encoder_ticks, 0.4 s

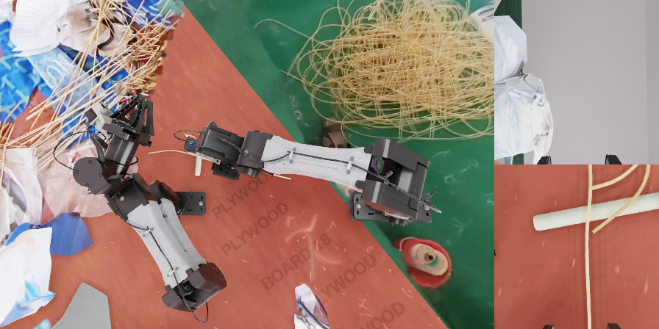R joints 75 112 84 -34 -4 -1, 117 151 94, 6 47 -88, 97 -23 -5, 31. L joints 39 15 12 13 63 -101, 220 295 265, 91 -41 8, -6 6 100, 32. Camera -5 -6 844, 15 11 -98, 2 -99 -11
2897,3320,3005,1657,2003,2040,31,2486,2221,2182,2202,2761,904,32

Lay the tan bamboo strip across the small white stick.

2892,3294,2997,1660,2001,2036,32,2486,2221,2182,2202,2761,904,32
